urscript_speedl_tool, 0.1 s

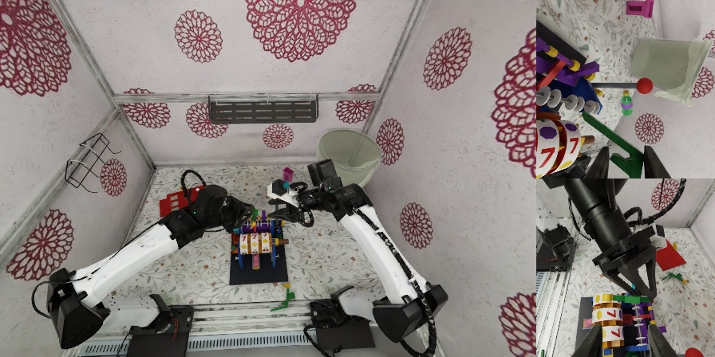R 16 536 345, -87 49 9, 4 -11 99, 39. L -62 615 386, 65 56 52, 36 -82 45, 27. Camera 884, 0 76 65, 100 0 0

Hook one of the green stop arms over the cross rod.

speedl(in_tool([0.000, 0.000, 0.000, 0.00, 0.00, 0.00]), a=5) # right
rq_move(148) # right
speedl(in_tool([-0.016, 0.000, -0.009, -0.07, -0.02, -0.06]), a=5) # left
rq_move(255) # left
